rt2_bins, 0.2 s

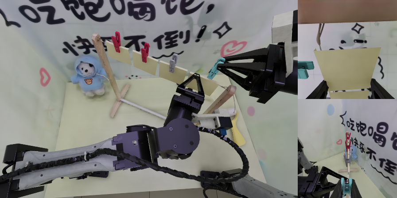R 244 -110 517, 33 92 -21, 94 -35 -2, 15. L 246 -70 421, 94 -34 -4, -5 -2 -100, 67. Camera 46 29 754, 41 4 -91, 9 -100 0

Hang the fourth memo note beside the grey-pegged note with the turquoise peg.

0 128 128 128 128 128 128 255 128 128 128 128 128 128 99
